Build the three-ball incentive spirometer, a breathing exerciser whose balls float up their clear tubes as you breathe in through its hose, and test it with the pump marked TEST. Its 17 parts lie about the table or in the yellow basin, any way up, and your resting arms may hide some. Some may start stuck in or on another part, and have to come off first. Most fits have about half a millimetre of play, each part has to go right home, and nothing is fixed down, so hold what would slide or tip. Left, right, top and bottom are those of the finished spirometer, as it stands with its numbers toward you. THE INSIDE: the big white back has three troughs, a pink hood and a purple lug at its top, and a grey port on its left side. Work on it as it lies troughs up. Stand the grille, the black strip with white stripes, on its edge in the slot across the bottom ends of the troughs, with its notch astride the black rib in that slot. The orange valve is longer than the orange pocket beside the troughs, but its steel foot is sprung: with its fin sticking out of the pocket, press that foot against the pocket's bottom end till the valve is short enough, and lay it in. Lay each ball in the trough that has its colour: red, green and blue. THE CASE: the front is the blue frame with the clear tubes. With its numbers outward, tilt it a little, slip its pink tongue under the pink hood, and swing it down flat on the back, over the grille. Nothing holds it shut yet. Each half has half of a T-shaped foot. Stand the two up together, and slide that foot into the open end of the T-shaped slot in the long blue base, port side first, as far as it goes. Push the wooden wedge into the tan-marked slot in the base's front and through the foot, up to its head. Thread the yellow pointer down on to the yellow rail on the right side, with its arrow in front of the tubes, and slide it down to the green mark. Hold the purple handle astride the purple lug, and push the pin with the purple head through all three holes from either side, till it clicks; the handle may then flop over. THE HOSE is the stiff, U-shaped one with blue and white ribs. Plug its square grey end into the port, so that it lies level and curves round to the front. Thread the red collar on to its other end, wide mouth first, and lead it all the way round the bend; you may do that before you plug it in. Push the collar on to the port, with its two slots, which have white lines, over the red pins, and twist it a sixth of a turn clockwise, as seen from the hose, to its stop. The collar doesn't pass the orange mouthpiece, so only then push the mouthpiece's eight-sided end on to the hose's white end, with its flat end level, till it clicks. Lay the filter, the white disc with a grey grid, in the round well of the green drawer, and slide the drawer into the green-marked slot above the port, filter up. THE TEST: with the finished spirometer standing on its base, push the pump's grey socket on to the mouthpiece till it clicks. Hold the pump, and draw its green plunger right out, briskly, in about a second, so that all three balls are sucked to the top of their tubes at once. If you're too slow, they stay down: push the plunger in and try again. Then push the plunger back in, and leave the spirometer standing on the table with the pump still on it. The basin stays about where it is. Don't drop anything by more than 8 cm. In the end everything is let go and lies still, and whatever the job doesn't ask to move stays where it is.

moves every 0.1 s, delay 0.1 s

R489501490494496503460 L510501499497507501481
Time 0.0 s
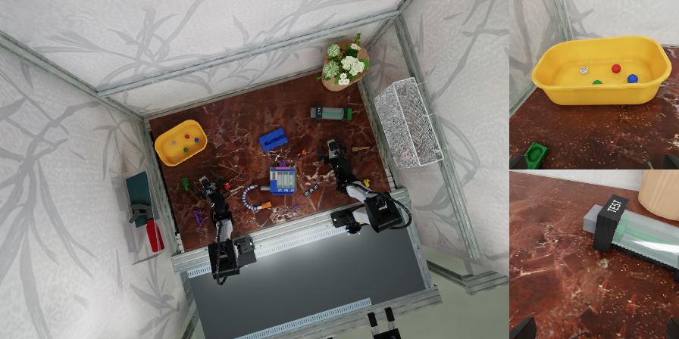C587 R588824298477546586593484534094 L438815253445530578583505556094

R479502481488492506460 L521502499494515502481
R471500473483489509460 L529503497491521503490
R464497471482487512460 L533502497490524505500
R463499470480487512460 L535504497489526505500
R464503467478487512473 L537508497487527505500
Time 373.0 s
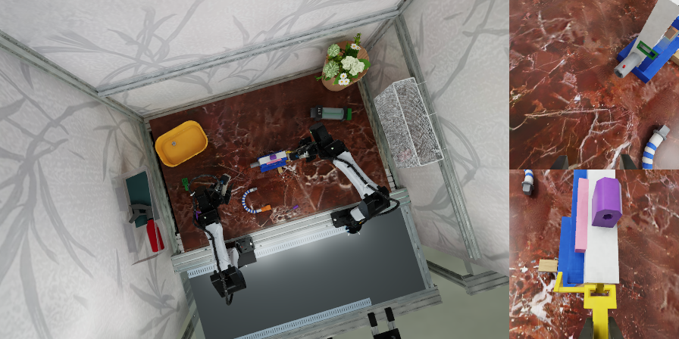C587 R543804280436577499470476592010 L470809247543567561588485454035

R500507500
R500507499
R500506499
R501506499
R501506499
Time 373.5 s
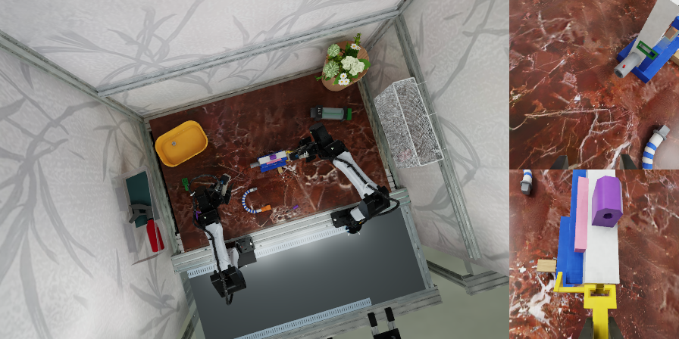C587 R543804280435576499470476592010 L470809247543567561588485454035

R501506498
R501506498
R501506498
R501506499
R501506499
R501505499
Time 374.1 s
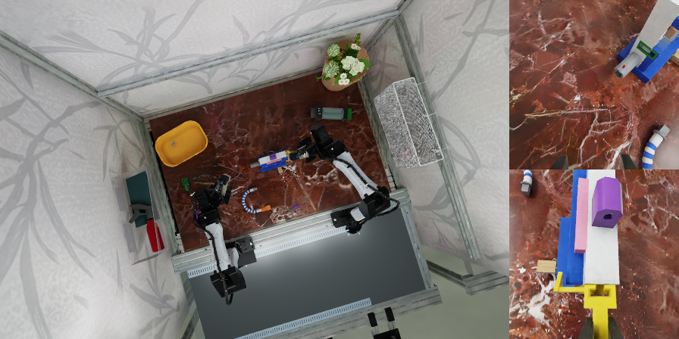C587 R543804280435576499470475592010 L470809247543567561588485454035

R501505499
R501505499
R501505499
R501505499
R501505499
R501505499
R501505500
R501505499
R501504499
R501504500
R501502500499501498500
hold
R500500500
R500499500499501498500
R499498500
R500495503
R499495503
R498495503
R498495504
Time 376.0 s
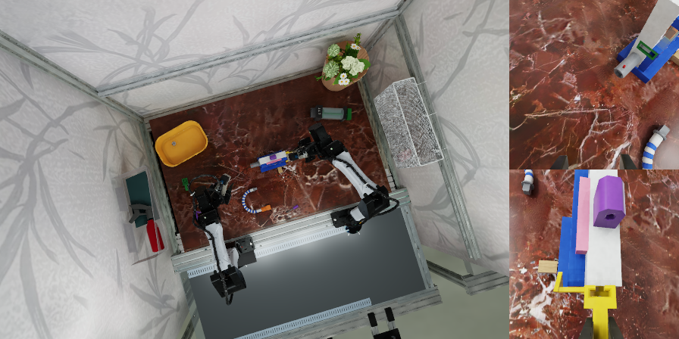C587 R542805280436576498470476592010 L470809247543567561588485454035

R497495504
R496495505
R496495505
R495496505
R496496505499502500500
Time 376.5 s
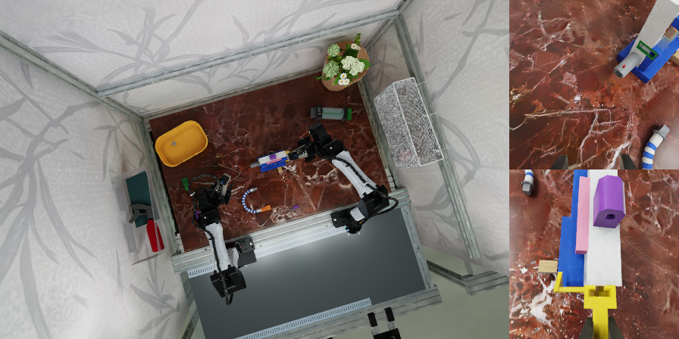C587 R542805280436577498470477593010 L470809247543567561588485454035

R497497505498502500500
R498498505497502500500
R499498505497502500500
R499500505496502500500
R500500504495501500500
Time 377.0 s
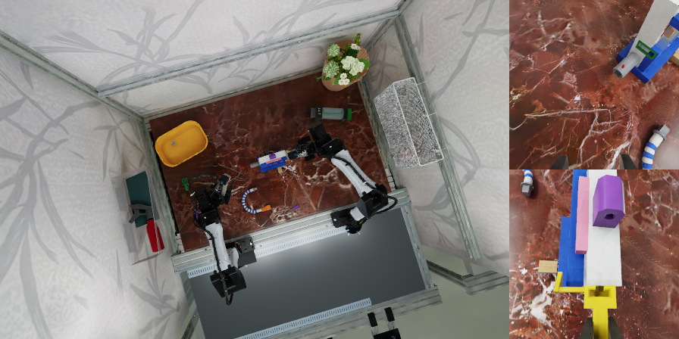C587 R542805281437577497470479593010 L470809247543567561588485454035

R500501504494501500500
R501502504493501500500
R502503504494502500500
R502504503494501500500
R502504503494501499500
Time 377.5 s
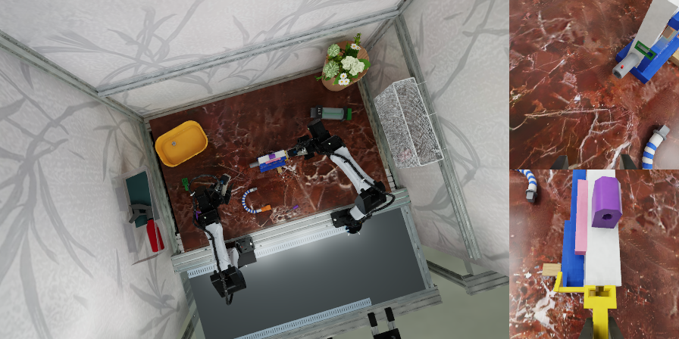C587 R541805281436576492470485594010 L470809247543567561588485454035

R502504504494501499500
R502505503494501499500
R502506503494501499500
R502506503496501498500
R502506503497501498500
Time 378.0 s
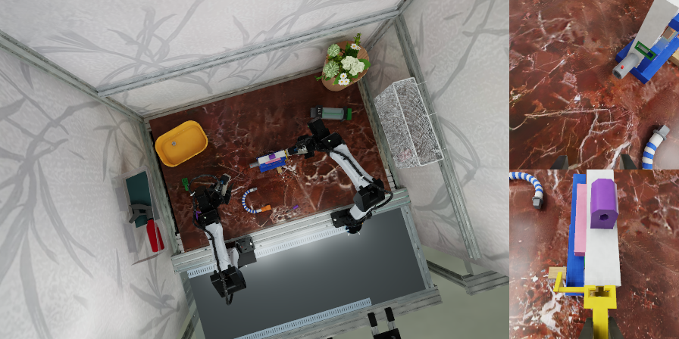C587 R541805281435574487470491595010 L470809247543567561588485454035

R503506503498501498500
R502506504
R502506504
R502506505
R502505505
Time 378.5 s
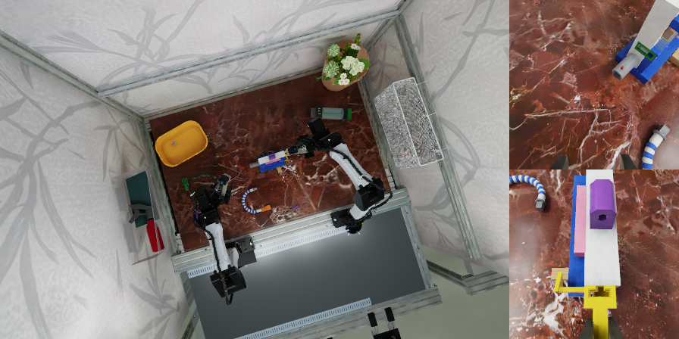C587 R541805280434574485470493595010 L470809247543567561588485454035

R502505505
R502506505
R502505505
R502506505
R502506505
R502505505
R501504504
R501503503500500497500
R500503502
R499502500500499497500
R499501500
R498500499
R499500500
hold
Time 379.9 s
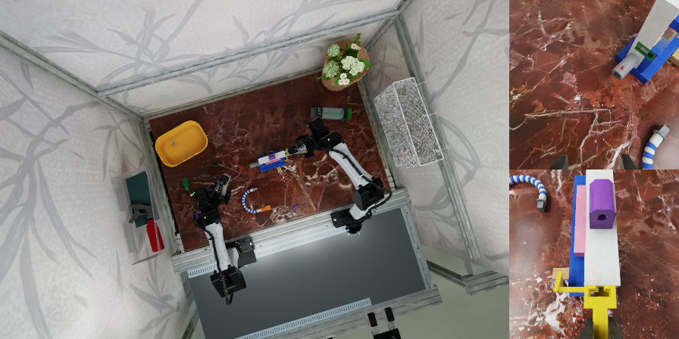C587 R541805280435574485470494595009 L470809247543567561588485454035

R500500501
R500500502
R500500502
R501501503
R501501503
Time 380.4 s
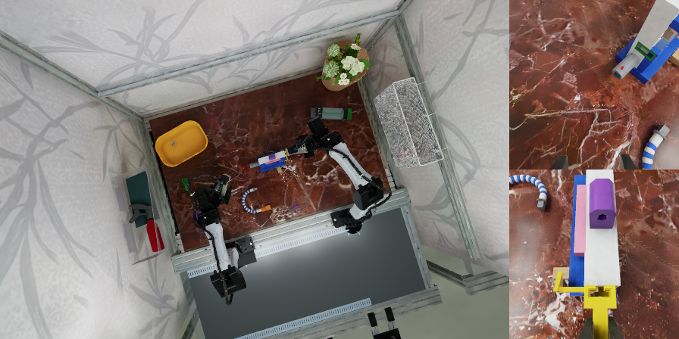C587 R541805280435575484470494595009 L470809247543567561588485454035

R501501504
R501501505
R501501505
R501501505
R502502506
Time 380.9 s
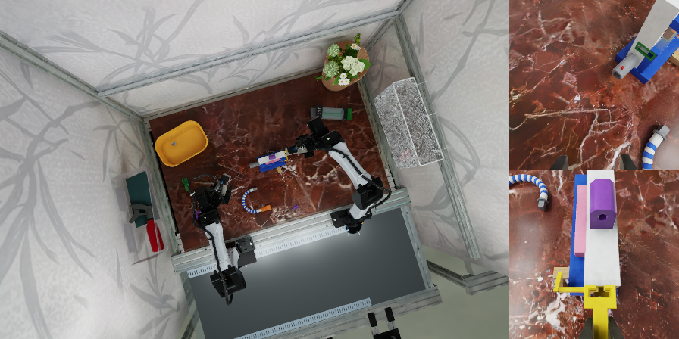C587 R541805280436575484469494595009 L470809247543567561588485454035

R502503505499500499500
R501503505
R501504504498500499500
R502505504
R502506504498500499500
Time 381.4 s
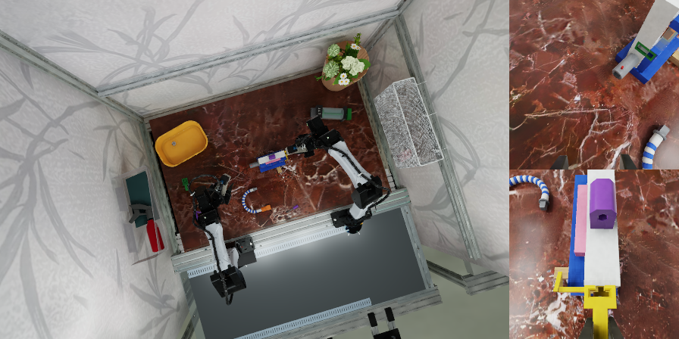C587 R541805281436575482469496595009 L470809247543567561588485454035

R501507503498501499500
R501506504
R501506504
R501506504
R501506504
R502506504
R501506504
R502506504
R501506504
R501506504
R501506504
R502506504
R501506504
R501506504
R500504502501500498500
R500502500503500498500
R499500500504500498500
R499498499506500497500
R500497499508500497500
R500496498510500497500
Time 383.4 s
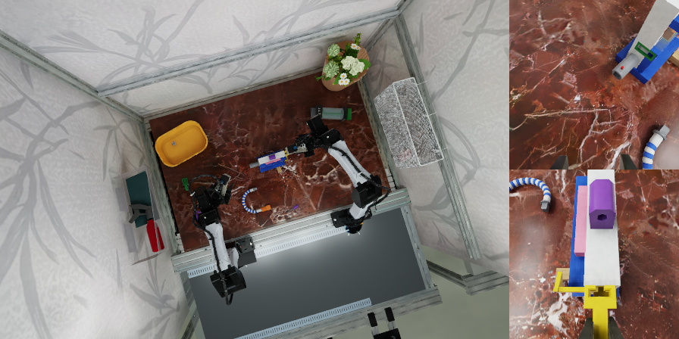C587 R541805280436574481468497595009 L470809247543567561588485454035

R499496499511500498500
R499496499511501498500
R499496499511501498500
R499496499511501499500
R499495499511500499500
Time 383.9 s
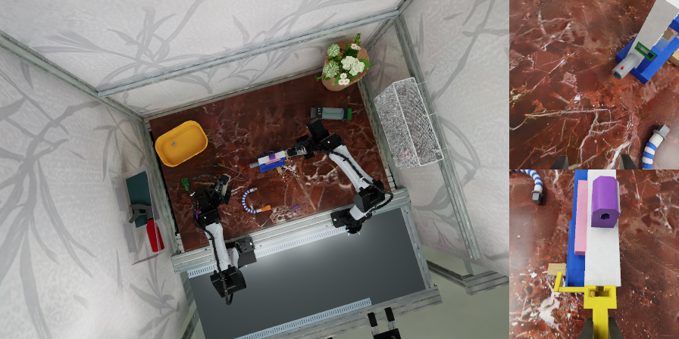C587 R541805280437577490468487594009 L470809247543567561588485454035

R499495499511500499500
R499495499509500499500
R499495499506500500500
R499496499504500500500
R499496499
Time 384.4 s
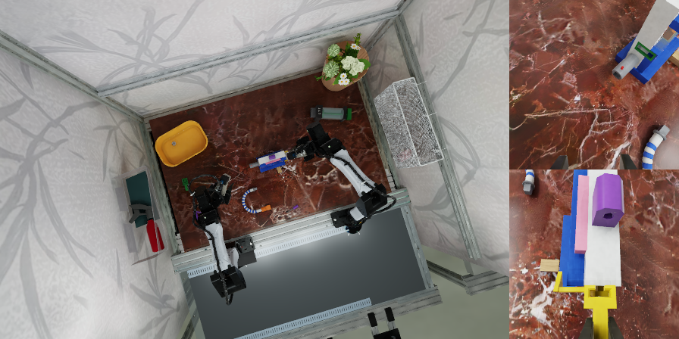C587 R541805280438578496468479593009 L470809247543567561588485454035

R499496498
R500496498
R500496498
R499496498
R499496499
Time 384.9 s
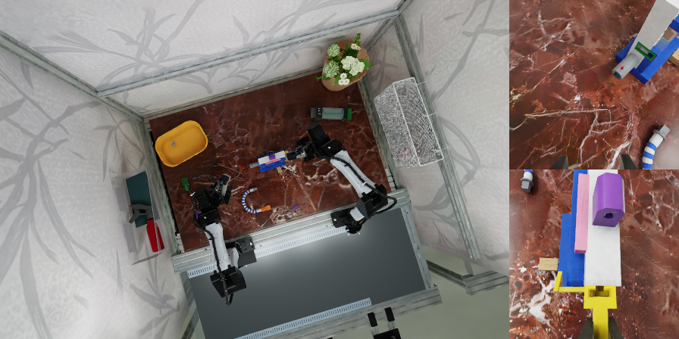C587 R541805280438579498468477592010 L470809247543567561588485454035

R499497499
R499497499
R499497499
R500497499
R500497500
R500497500
R500497500
R500497500
R500497500
R499497500
R499498500
hold
R500499500
hold
R500500500500501501500
R500501500
hold
R499501501
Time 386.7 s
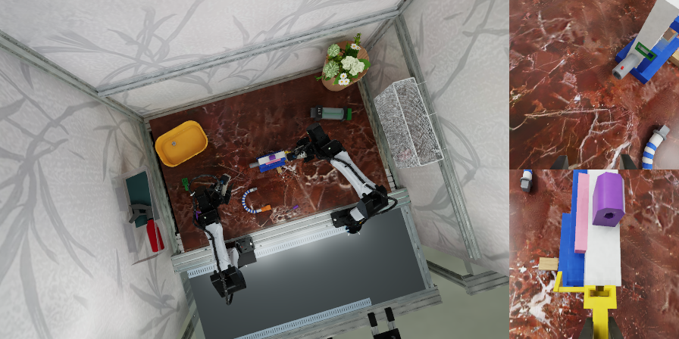C587 R541805280438579499469477592010 L470809247543567561588485454035

R499501502
R499501502
R499501502
R499501503499500500500
R499501503
R499501503
R499501504498501499500
R500502504497501499500
R500502504496501499500
R501502503495501499500
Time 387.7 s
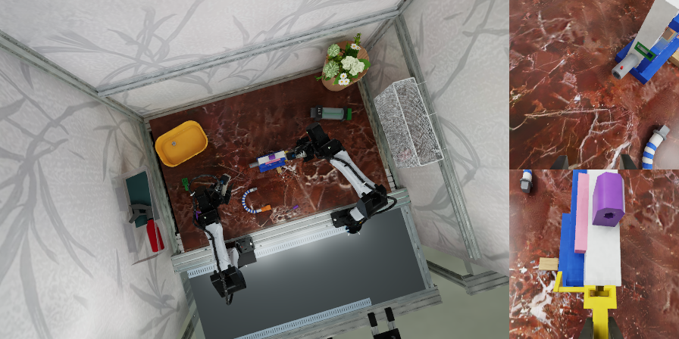C587 R541805280439579498469479593009 L470809247543567561588485454035

R501503503495501499500
R501503501494500499500
R501503500494500499500
R501504499494500499500
R501504499493500499500
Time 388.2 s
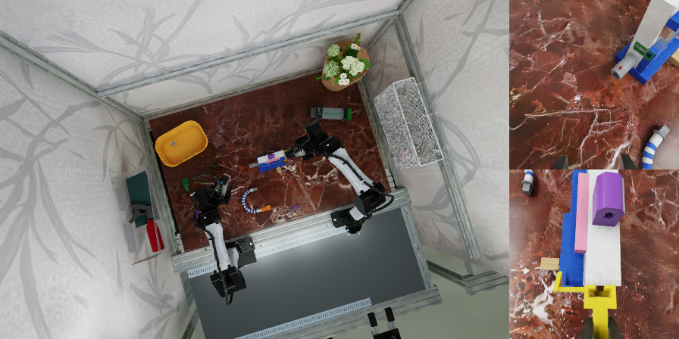C587 R541805281440580495469483593009 L470809247543567561588485454035

R501505499493500500500
R501505499493500500500
R502506498493500499500
R502507500493500499500
R501507501493500499500
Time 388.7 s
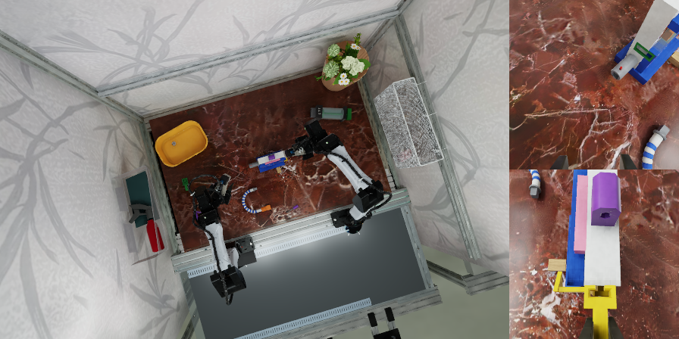C587 R541805280441580490469489594009 L470809247543567561588485454035

R501508501493500499500
R502509500493500498500
R502509500495500499500
R502508500496500499500
R502508501
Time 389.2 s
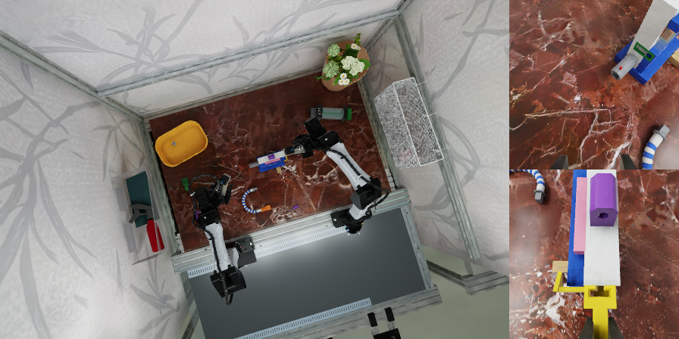C587 R541805280441580486469494595009 L470809247543567561588485454035

R502508502
R501508502
R501508502
R501508502
R502507502
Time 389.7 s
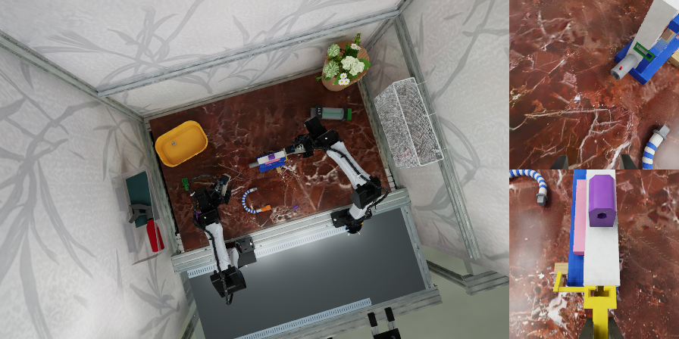C587 R541805280440578484469497595009 L470809247543567561588485454035

R503507502501500497500
R503506501501500497500
R503506501501500497500
R502506501501500497500
R502506502501500497500
R503506502501500497500
R503506501501500497500
R503506501501500497500
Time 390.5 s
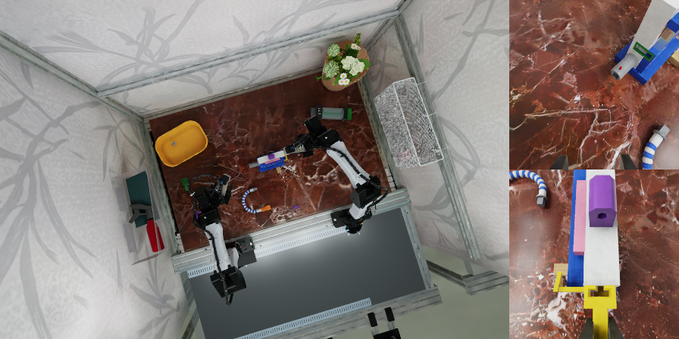C587 R541805281440578483469497595009 L470809247543567561588485454035

R503506501501500497500
R503504501
R502502501501500498500
R502500500
R502498500501501499500
R501497500
R501495500501501500500
R501494500502500500500
R501493501503500501500
R501492501504500501500
R501491501505500501500
R502492501504500501500
R502493500504500501500
R502494500504500501500
R502494500504500501500
R502494500504500501500
R502495500504500500500
R502495500504501500500
R502495500504501500500
R502495500503501500500
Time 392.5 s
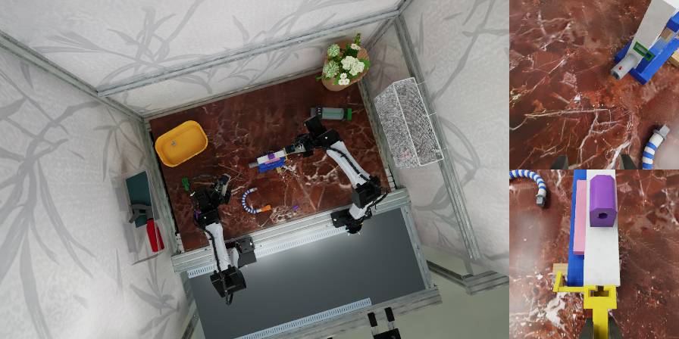C587 R540805281439578484469496595010 L470809247543567561588485454035

R502495500503500500500
R502495500503500500500
R502495500503500500500
R502495500
R501495500
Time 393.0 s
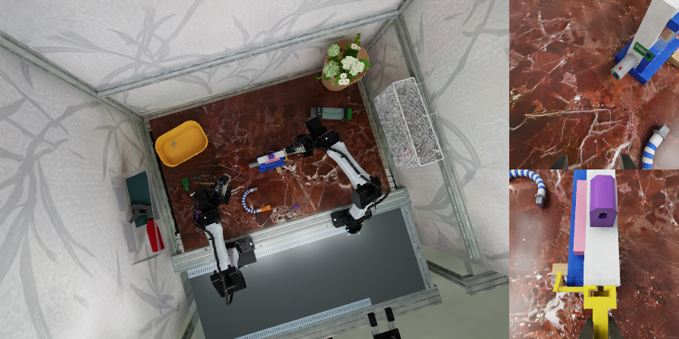C587 R541805281439578484469495595009 L470809247543567561588485454035

R501495501
R501496501
R501496500
R500496499
R499496499
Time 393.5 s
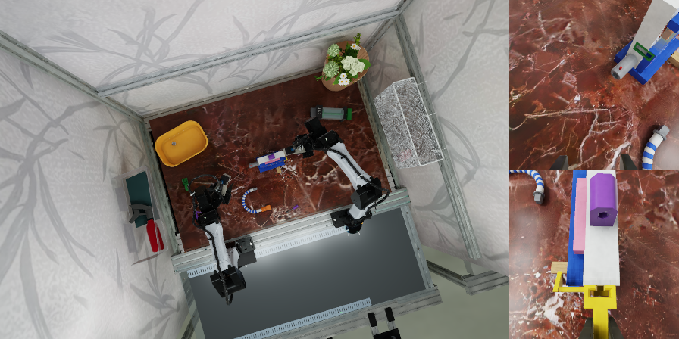C587 R541805281440579486469493595009 L470809247543567561588485454035

R499496499
R499496499
R499496499
R499496500
R499497500
R499497500
R499497500
R499497501499501501500
R500498501
hold
R499499501498501502500
hold
R500500501497501501500
R500500501497502501500
R500500502497502501500
R499501502497502501500
R499501502496501501500
R499502502496501501500
R499502502496501501500
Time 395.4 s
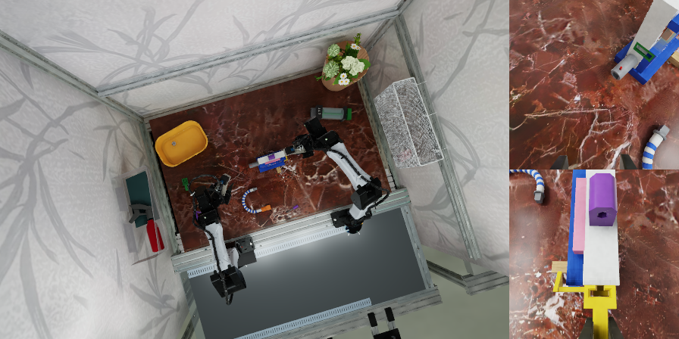C587 R541805281440579486469494595009 L470809247543567561588485454035

R498504502496501501500
R496505501496500501500
R496506500495500501500
R495507501495500501500
R495508500494500501500
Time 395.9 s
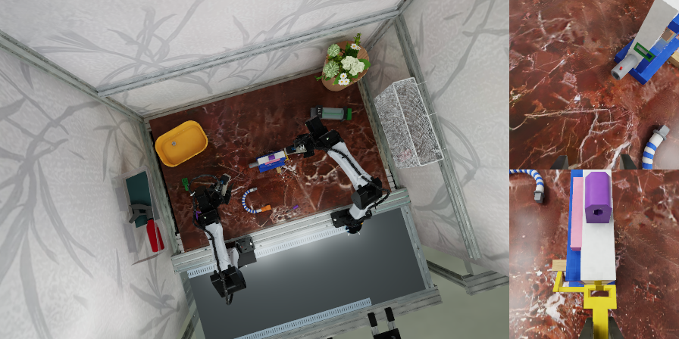C587 R542804281441579486470495595009 L470809247543567561588485454035

R495509500494500501500
R495509500494500501500
R496508500494500501500
R496508500495500501500
R496509500495500501500
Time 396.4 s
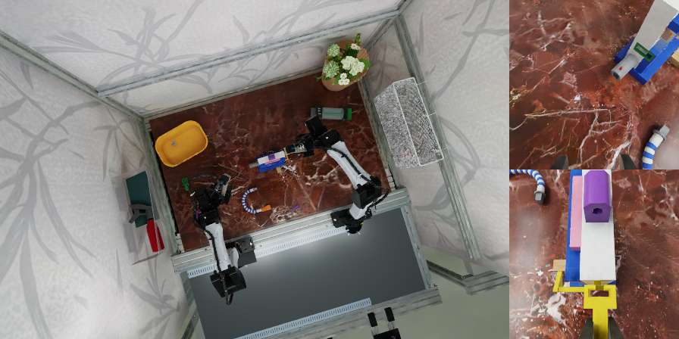C587 R542804281441579485470496595009 L470809247543567561588485454035

R496508500495500501500
R496508500495500501500
R496508500496500500500
R498508499
R500507499
